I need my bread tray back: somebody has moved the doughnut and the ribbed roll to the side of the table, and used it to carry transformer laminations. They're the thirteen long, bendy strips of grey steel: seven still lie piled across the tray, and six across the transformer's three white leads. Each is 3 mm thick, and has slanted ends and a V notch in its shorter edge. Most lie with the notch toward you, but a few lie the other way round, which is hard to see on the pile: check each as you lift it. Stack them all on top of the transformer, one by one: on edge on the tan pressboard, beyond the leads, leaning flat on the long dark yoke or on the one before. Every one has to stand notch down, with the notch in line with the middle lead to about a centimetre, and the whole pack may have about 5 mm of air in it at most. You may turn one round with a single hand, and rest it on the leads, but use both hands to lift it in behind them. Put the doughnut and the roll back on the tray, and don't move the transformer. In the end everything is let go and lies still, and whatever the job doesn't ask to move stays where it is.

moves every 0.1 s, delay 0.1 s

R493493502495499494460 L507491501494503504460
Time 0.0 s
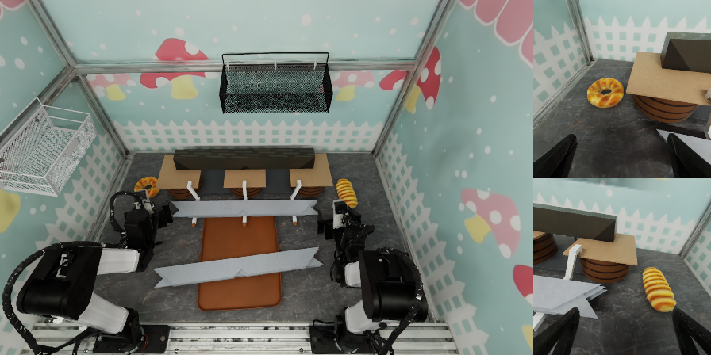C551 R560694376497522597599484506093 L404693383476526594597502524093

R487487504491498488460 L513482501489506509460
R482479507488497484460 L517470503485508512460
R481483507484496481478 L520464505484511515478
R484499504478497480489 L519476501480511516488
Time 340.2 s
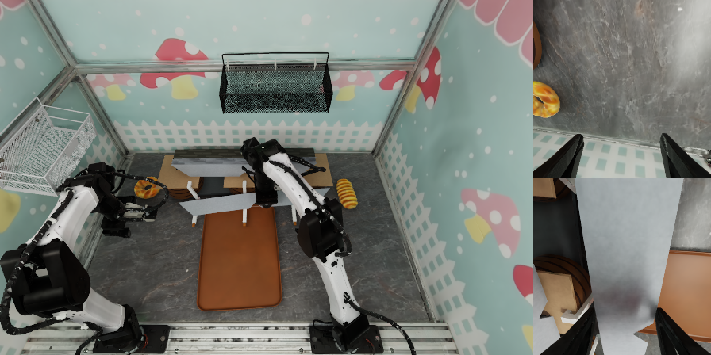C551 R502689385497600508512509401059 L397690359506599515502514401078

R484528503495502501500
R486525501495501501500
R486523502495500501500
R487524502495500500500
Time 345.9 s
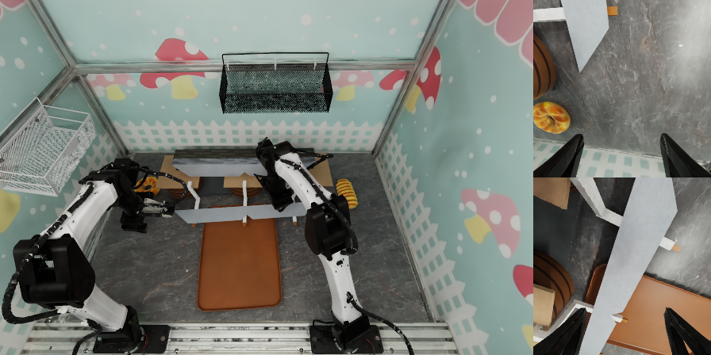C551 R512693385497600502547503412077 L411690364506599514500514401078

R511500506504454496500 L533502510498494500500
R502501505503439495500 L534502508497494501500
R500502503502429493500 L534502508497494501500
R500502502502422492500 L533502508497494501500
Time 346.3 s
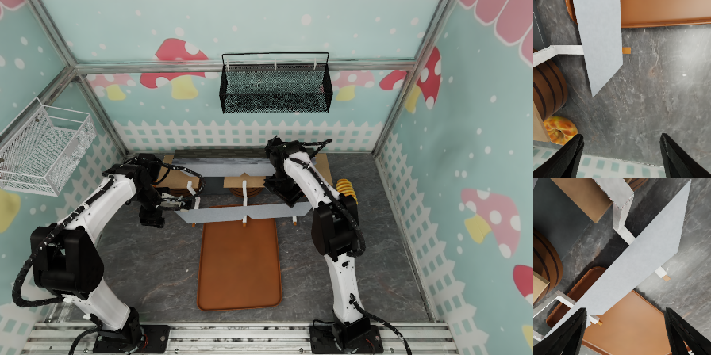C551 R517693385499600503579503439077 L423691369506599513502513401078

R500503502502418492500 L533502507497494501500
R499503502502416492500 L532502507497494501500
R499502502502416492500 L533503507497495501500
R499502502502415492500 L533503507497495501500
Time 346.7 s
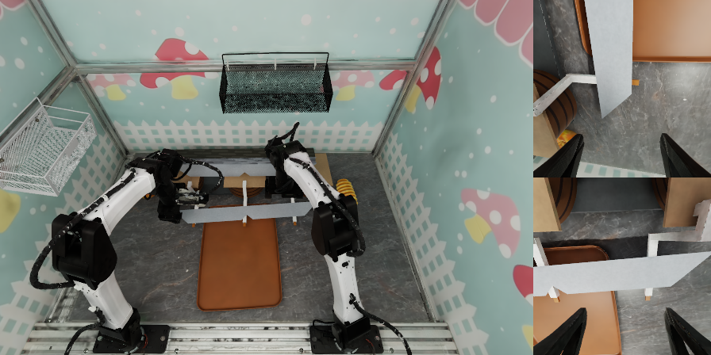C551 R517693383502600504599497511077 L436691373506599513505512401078

R499503501502415492500 L533503506496495501500
R499503501502438495500 L521503502497496501500
R498502501501442495500 L518503501497496501500
R498501502501446496500 L516502500497496502500
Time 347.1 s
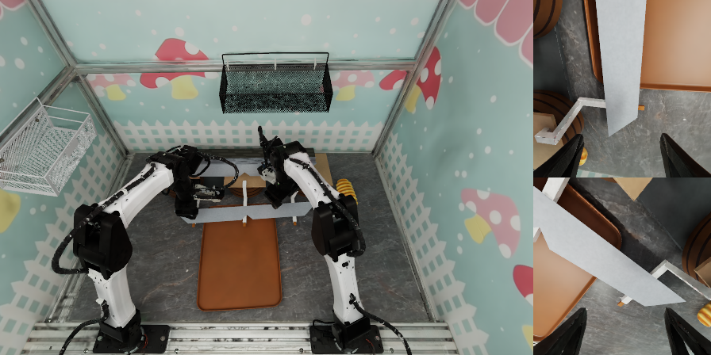C551 R519694382505600506562492578077 L447692376506599511507511401078

R498500502502447496500 L518501504497496502500
R498500502501461497500 L514503501497498502500
R497500502501469498500 L510504498497498502500
R498500501501475499500 L507503497497498502500
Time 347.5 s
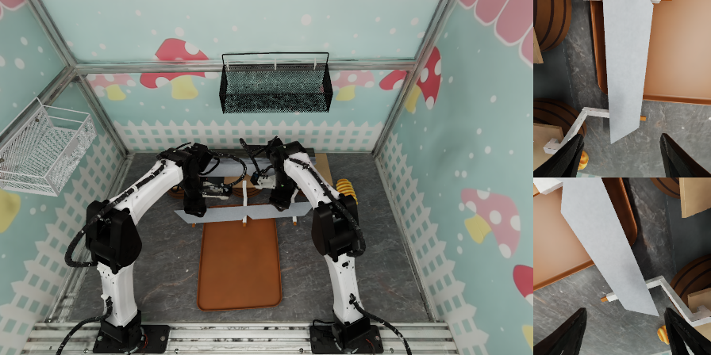C551 R521694382506599508528490595077 L452691379506599511509510401078

R497500502501477499500 L508502499498498502500
R497500502501480500500 L509502499
R497500501501482500500 L508503498498499502500
R497500502501483500500 L507503499498499502500
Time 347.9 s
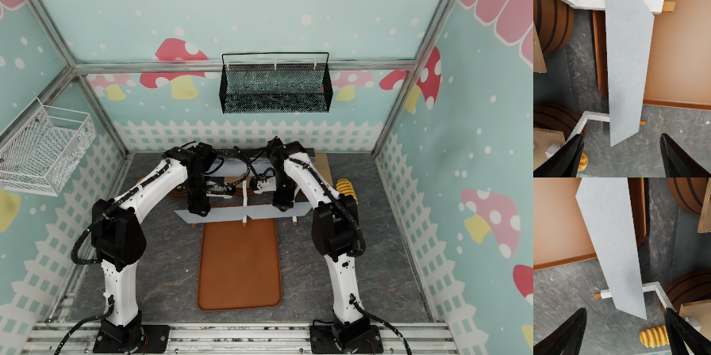C551 R521694382506599509508490599077 L455691379506599511510510401078

R497500502501483500500 L507503499498499501500
R497500501501486500500 L506503498
R497500502501490501500 L503503497498499502500
R497500501501494501500 L502503497
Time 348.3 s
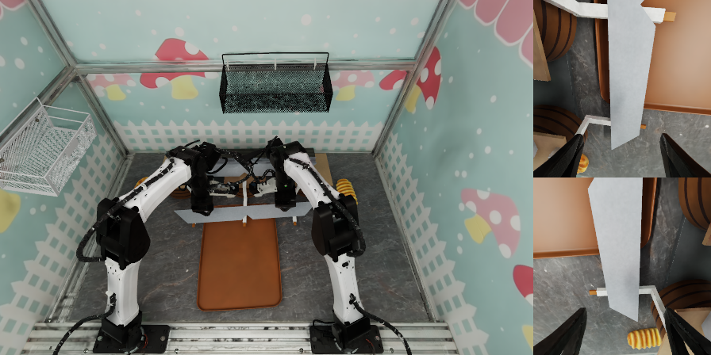C551 R522694382505599510494490599077 L457692380506599510510510401078

R497500501501496501500 L501503497
R497500501 L500503497
R497500501 L499503496
R498500501 L500502497
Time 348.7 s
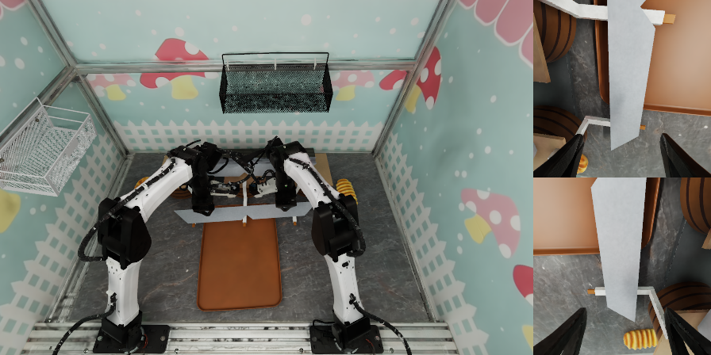C551 R522694383505599511491490599077 L457692380505599510510509401078

L500502497
L500502498
R499500498
R499500498
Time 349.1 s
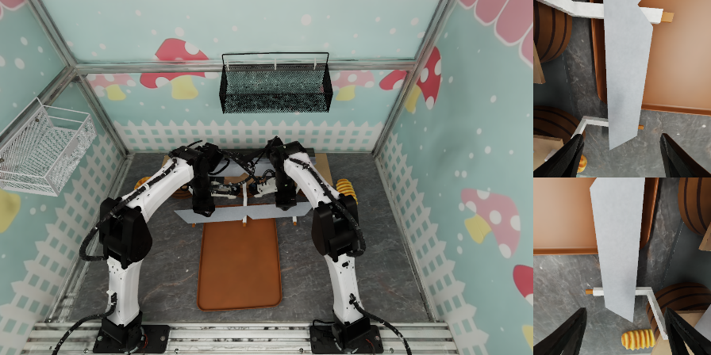C551 R522693383505599512490489599077 L458692380504600509510508401078

R499501498
R499501498
R499501499
hold
hold
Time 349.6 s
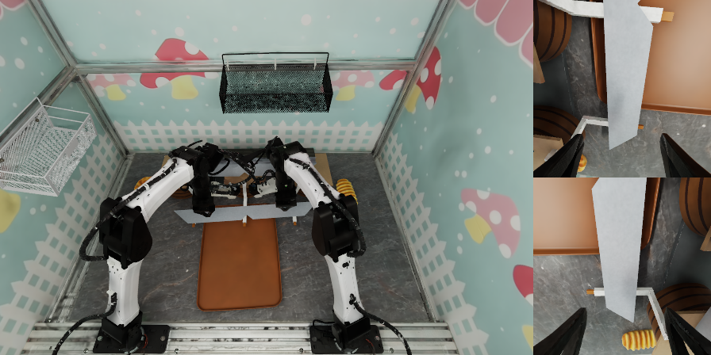C551 R521694383504599511490489599077 L457692379504600509511508401078

hold
R499515501497501500500 L498514500497500499500
R499526501495501500500 L497526501494500499500
R500530501494501500500 L497529501494500499500
R501536501493500499500 L498532500493500499500
R501538502492500498500 L497528501494500498500
R501538501492500498500 L498523502496501497500
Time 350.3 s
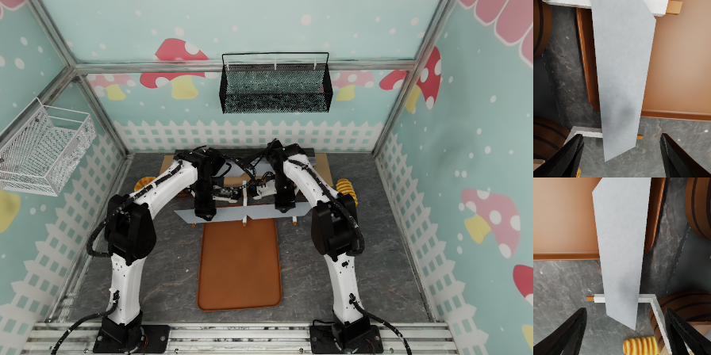C551 R520697383503600509490491599077 L457700379502600503511503401078

R502535501492500498500 L497521501496501497500
R502530501494500498500 L498518500496501497500
R502525500494500499500 L499515500497501498500
R503524500495500499500 L499514499497501498500
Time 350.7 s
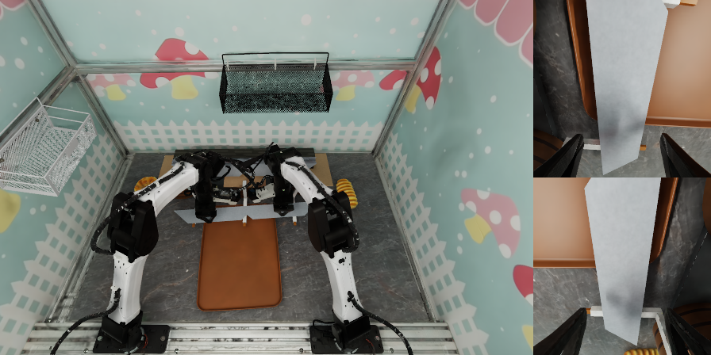C551 R520703383503600505489495599077 L457705380503600500511500401078

R503525499495500498500 L499514499498501498500
R504527499496500498500 L499515498498501498500
R504528498496501498500 L498516498
R504525498496501498500 L498513499
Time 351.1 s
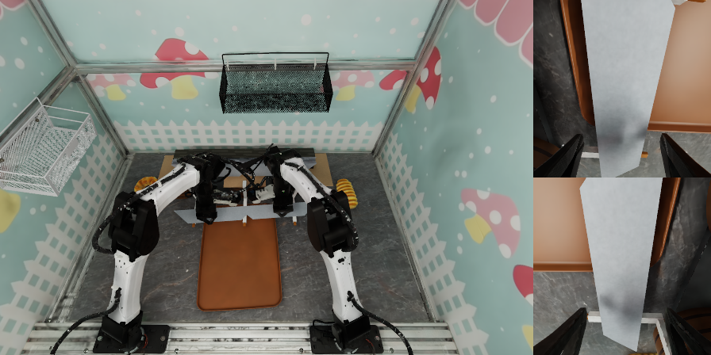C551 R520706383503600505489496599077 L457707380504600500511499401078

R504519500496501498500 L499510500
R503516501497501498500 L499507500
R503516500496500498500 L498506499
R503516500496500498500 L498506498
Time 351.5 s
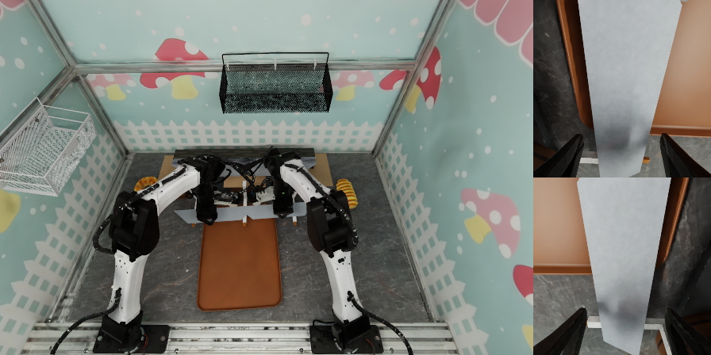C551 R520707383503600504489496599077 L457709380504600500511500401078

R504516500496501498500 L498506498
R503512500497501499500 L498505498
R503505501 L499503499
R502499502
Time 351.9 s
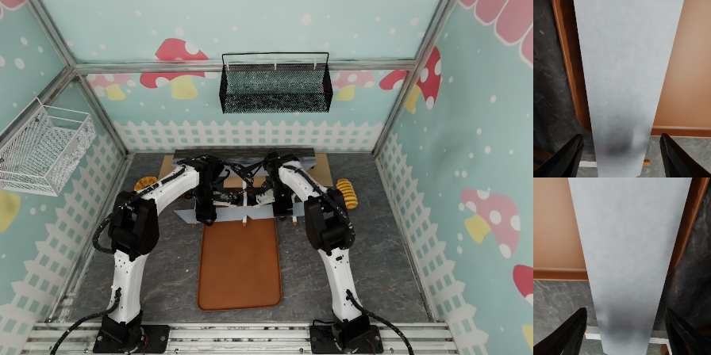C551 R520712382505600501489500599077 L456710380505600499511498401078

R501498502
R500498501
hold
hold
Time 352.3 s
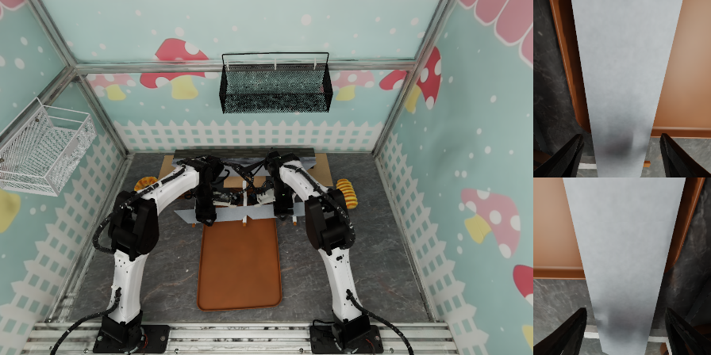C551 R521711383505600501490499599077 L456710380505600498511498401078

hold
R500499500500500500477 L500500500500500500476
R500499500500500500476 L500500500500500500476
R500499500500500500487 L500500500500500500487
R500499500500500500495 L500500500500500500495
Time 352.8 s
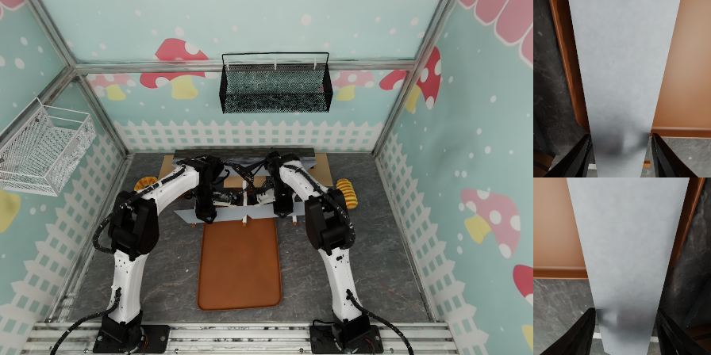C551 R521711383505600501490499599059 L456710380505600498511498401059

R500500500500500500495 L500500500500500500495
R500500500500500500495 L500500500500500500495
R500500500500500500505 L500500500500500500505
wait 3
R500492500501500500500 L500493500
R500485500502500500500 L500486500502500501500
R500472501510500501500 L500472502510500501500
R501460501518500501500 L499458503518500502500
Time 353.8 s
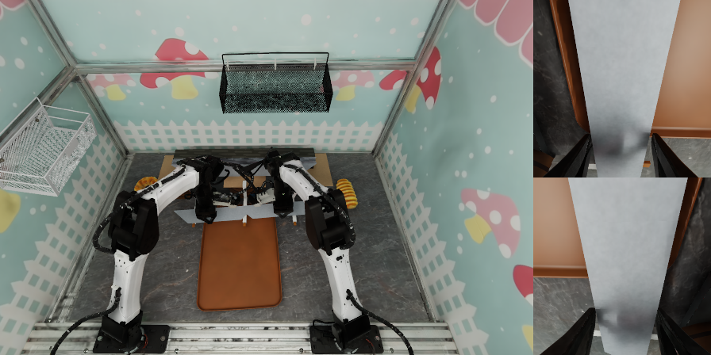C551 R520710383504600501490499599059 L456710380505600499510498401059

R501450502525500502500 L496446505525500502500
R501443508531501502500 L495437509531500503500
R499448514533501501500 L494438515533500503500
R499456516533502500500 L493445518533500504500
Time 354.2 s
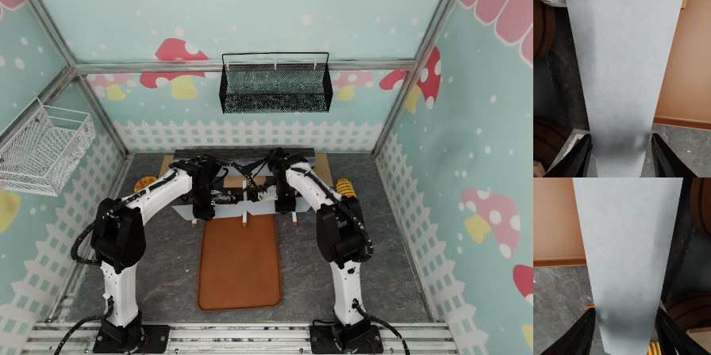C551 R521698381500598519491481598059 L457699379506598516509516402059

R500463518532503499500 L493453520532500505500
R500464519533504499500 L493455521533500505500
R500462520534504499500 L493453522534501504500
R501459521536504500500 L494450523536502504500
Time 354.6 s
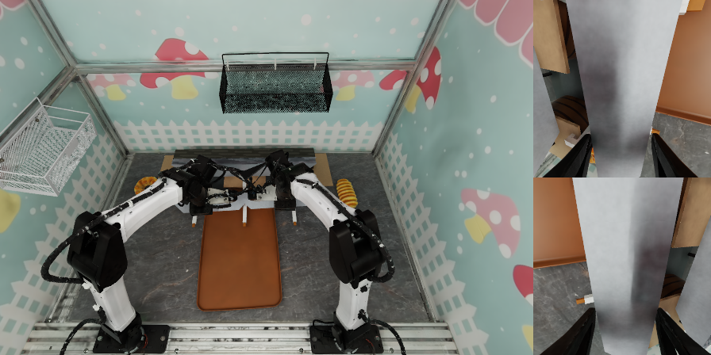C551 R520691382499591542493458590059 L455691381504592540508539408059

R501458522537505500500 L494448524537502504500
R501457522537505500500 L495448525537502504500
R501458524537506500500 L495449526537502504500
R502458524538506500500 L495450526538501504500
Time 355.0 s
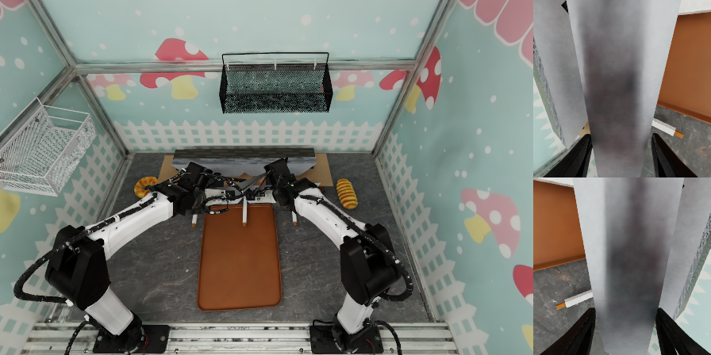C551 R518686385499577564494436577059 L454685384505578562506562422059

R503459525539505500500 L496451526539501504500
R504459524539505500500 L497450526539500504500
R504458526540504500500 L498450527540500504500
R504456526540504501500 L498449527540499504500
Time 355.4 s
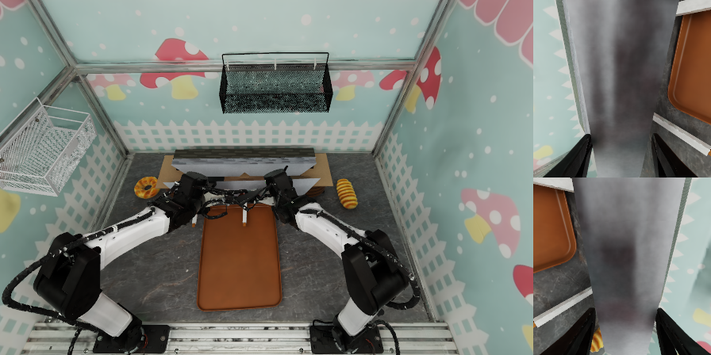C551 R518684389500558582496418558059 L454683389506560580504580440059

R503457533540503501500 L497450533540498504500
R503459540539504501500 L497453540539497504500
R501474544531503501500 L498468545531498504500
R500486543524502501500 L500481544523499503500
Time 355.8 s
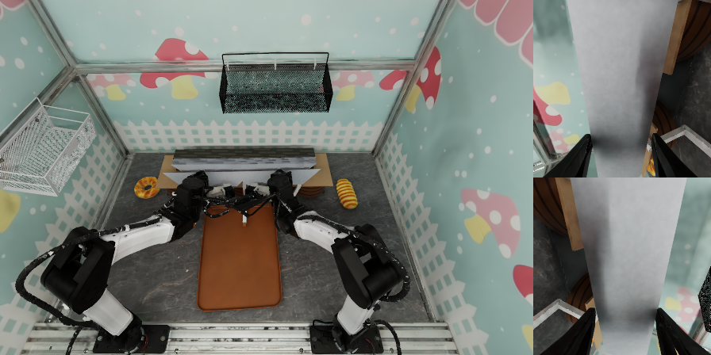C551 R518681399501533594496406533059 L454680398505535593504593465059

R500490541519501501500 L500485542518500503500
R500481532517501501500 L500476533516500502500
R500482524515501501500 L500477525515500502500
R500485516514501500500 L500481518514500502500
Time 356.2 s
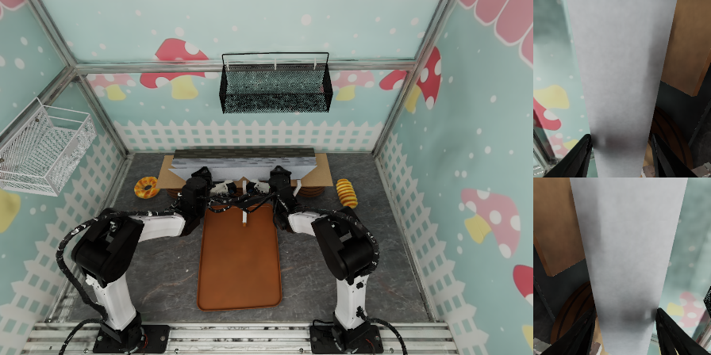C551 R518688410501526597497404526059 L453686408505528596503596471059

R501492514512501500500 L501488517512500502500
R501494513511501500500 L501490516511500502500
R502490512511501501500 L502485514510500502500
R501488510510501500500 L501484513510500502500
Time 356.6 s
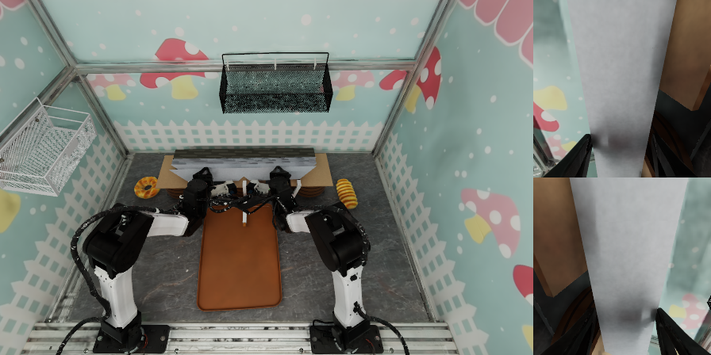C551 R517693413501523597497403523059 L453691411505525597502597475059

R501490508509501500500 L500487511508499502500
R501490506508501499500 L500488510507499501500
R501492506507500499500 L500490510506499501500
R501494507506500499500 L500493510506499501500
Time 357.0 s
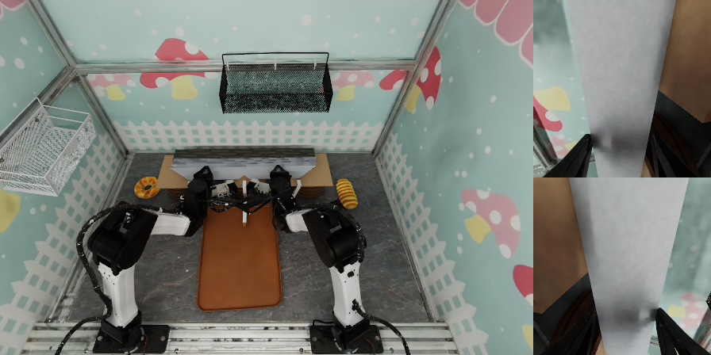C551 R518693415501519598498402520059 L453691413504522598502598478059

R501497507505501499500 L500496511505499501500
R501498506505501499500 L499496510504499501500
R501498504504501499500 L499497508503499501500
R501498502503501499500 L500496506
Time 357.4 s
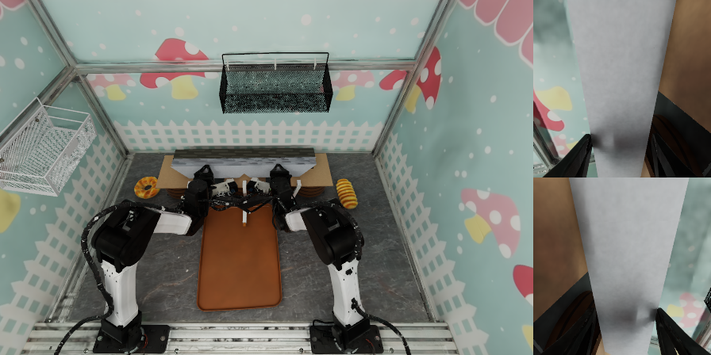C551 R518693417502517598498402517059 L453691414504519598502598480059

R502498502503501499500 L500496505
R502498501 L500497505
R501498501 L500496505
R501498501 L500497504
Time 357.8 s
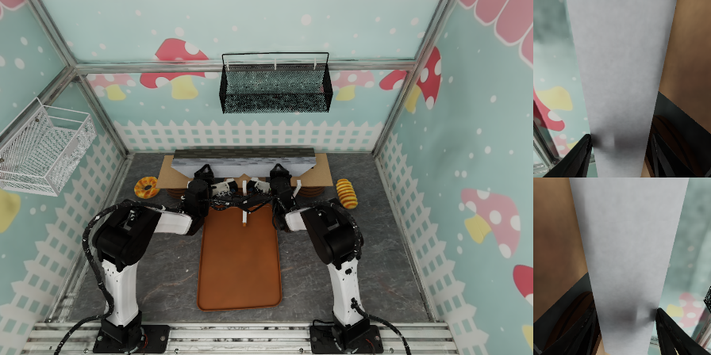C551 R518693417502517599498401517059 L453691415504519598501598481059

R501498501 L500497502
R500498500 L500497501
L500497501
R500498500 L500497501
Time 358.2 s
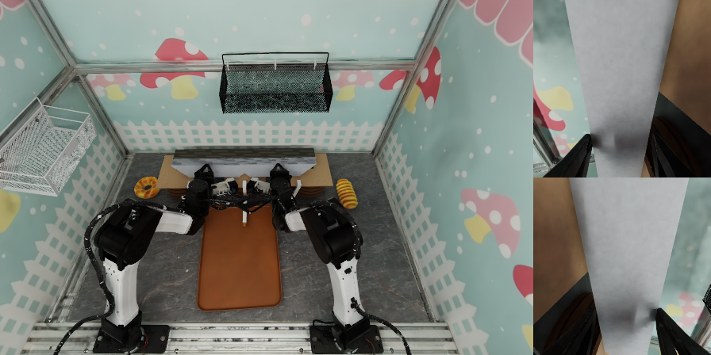C551 R518693418502516599498401516059 L453691415504518598501598482059

L500497501
L500497501
R500498500 L500497501
L500497500
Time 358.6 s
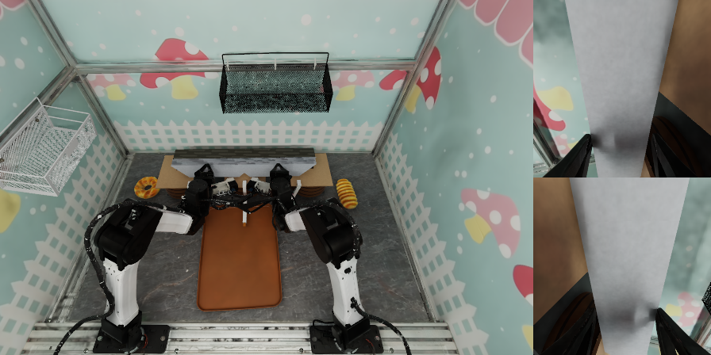C551 R518693418502515599498401515059 L453691415504518598501598482059

L500497500
L500497500
R501498500 L500497500
L500497500
L500498500
L500498500
L500497500
L500498500
L500497499
L500497498
L500498498
L500498498
L500497498
L500498498
L500498498
L500498498
L500498498
L500498498
L500498498
L500498498
L500498498
L500498498
L500498499
L500498499
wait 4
R500500499500500500528 L499500500500500500528
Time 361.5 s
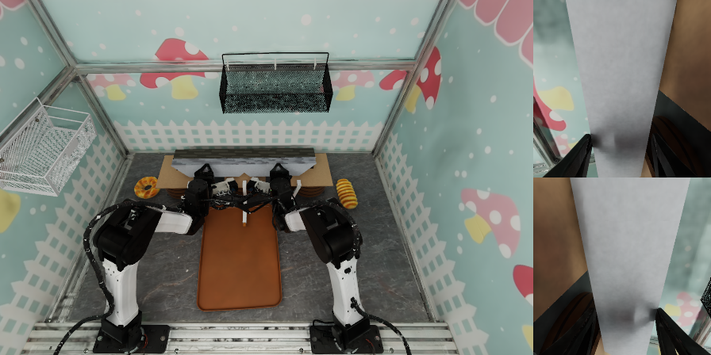C551 R518693418502515599497401515059 L453690415504518598501598482059

R500501499499500500528 L499500500500500500528
R500500500499500504516 L500498500501500497516
R499499500500501507500 L501493501503499493500
R499499500500501507500 L501492502504499493500
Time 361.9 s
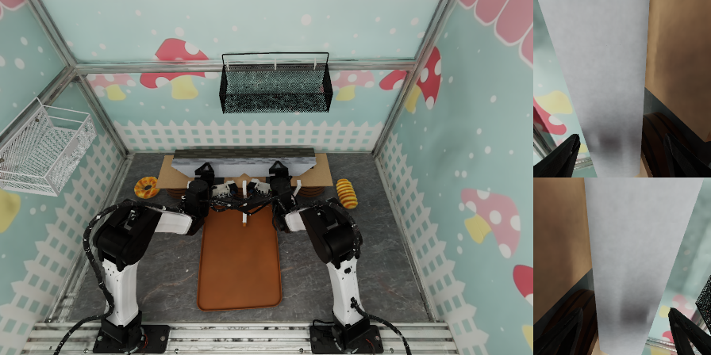C551 R518693418502514599490402515086 L453692415503521598494598479086

R499499500499500507500 L501492502504499493500
R499499500499500507500 L500492502504499494500
R498499500500500505500 L501493502503500495500
R499499495500500503500 L501496497502500497500
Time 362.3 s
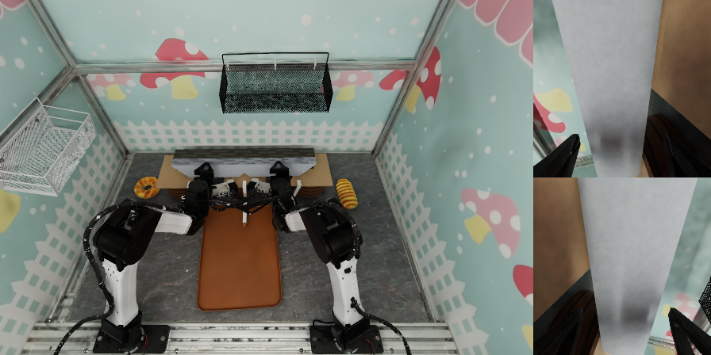C551 R518693418502515599495401515086 L453691415504520598499598481086

R499499491 L501498492
R499498482499499501500 L501498482
R499493476499500501500 L500496476499500500500
R499482482501500501500 L502487483
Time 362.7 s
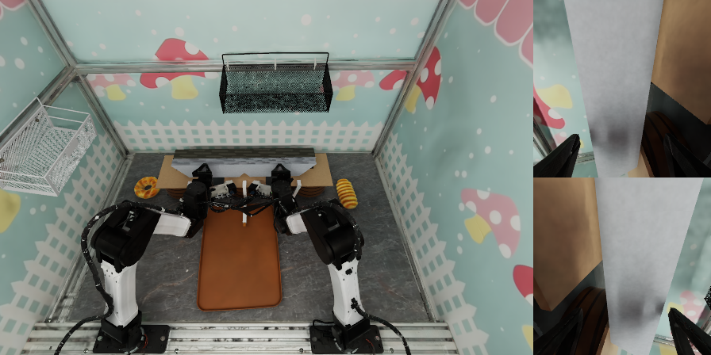C551 R520695414503517598496402517086 L452691412503519598501598481086

R495475491503500500500 L503478494502500500500
R495476501 L501480504
R497480506 L500486508
R496486512 L501493513497500503500
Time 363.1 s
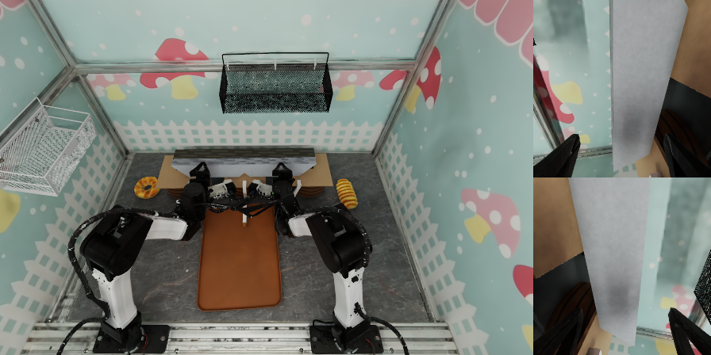C551 R520689412503516599498401516086 L453684409504515599503599484086

R496487515 L501496515497500503500
R495490513 L501499513498501503500
R496496512 L500505512497500503500
R498502512 L499509512496500503500
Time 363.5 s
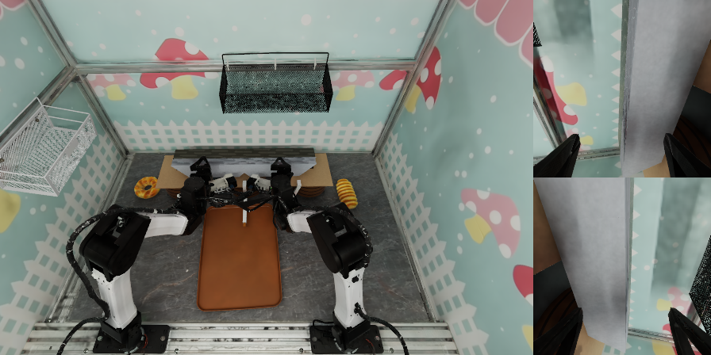C551 R518684414503514599499401514086 L453680412503514599504599486086

R497505513499499498500 L501511513496501504500
R497507513499498498500 L501514514496501504500
R496510513498498497500 L501518515495501504500
R496510510498498497500 L502521512494502505500
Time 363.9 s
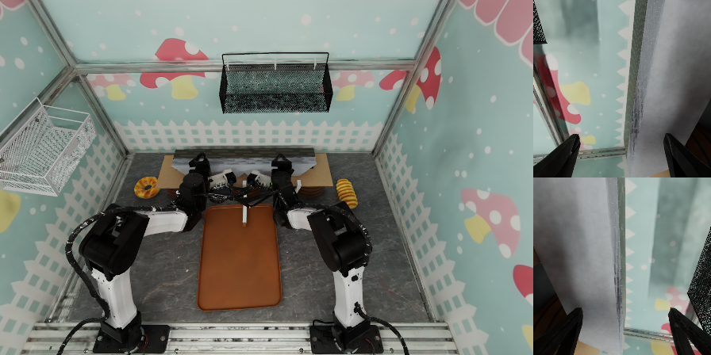C551 R519683417504513599500401513086 L453677415503512599505599488086

R495509508498498497500 L502521509494502505500
R495508506498498497500 L503520506494502505500
R495509506498498497500 L503520506494501505500
R495508506499498497500 L503519506494501504500
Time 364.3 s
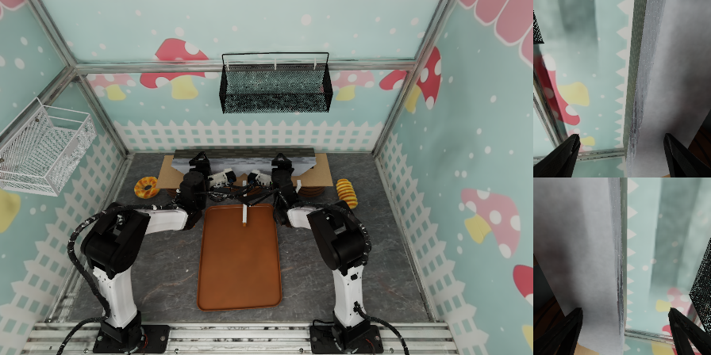C551 R519683418504514599499401514086 L453678416503513599505599487086

R496508506499499497500 L503519506495501504500
R497507504499499497500 L502517504495501504500
R498505502 L501514502496501503500
R498505502 L501513502496501503500
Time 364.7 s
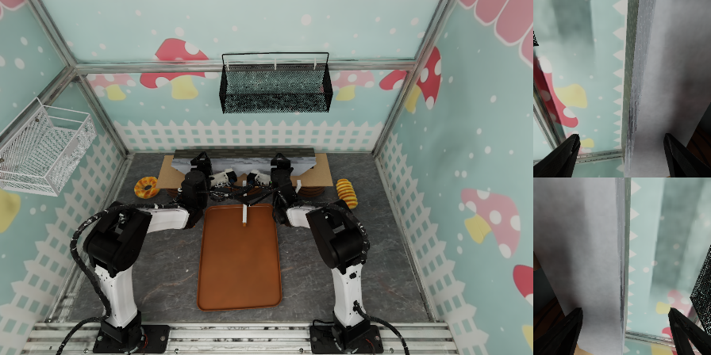C551 R518684419503514599498401514086 L453679417503514599503599486086

R498505502 L500513502496501502500
R499505501 L501513502497501502500
R499505501 L500513502497501502500
R499500487497500500506 L500509488495501502474
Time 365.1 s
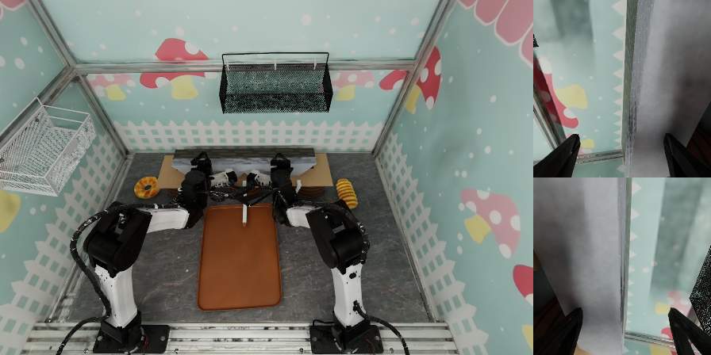C551 R518684419503514599497401514086 L453679417503515599503599485086

R500496473495500500506 L500504474493501501474
R502493459493500500500 L499497461492500500486
R502490464494500501500 L498488466495500499500
R503478464493501504500 L499474466494499495500
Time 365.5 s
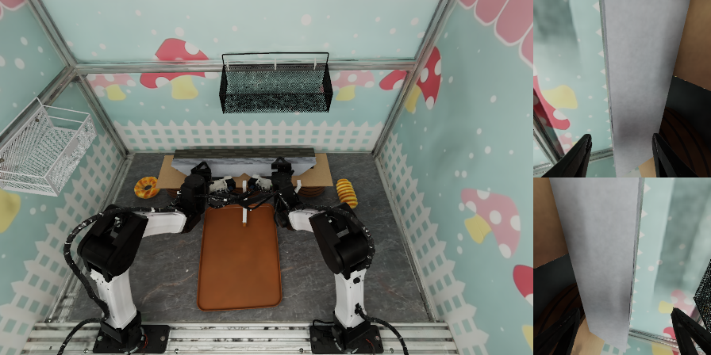C551 R519685413502520598495402520091 L452683411504523597499597477061

R508476463489503506500 L495476464490497493500
R512482460486503506500 L491484461486497494500
R515489465482504508500 L485491465483495491500
R519502472477505510500 L480502471479494489500
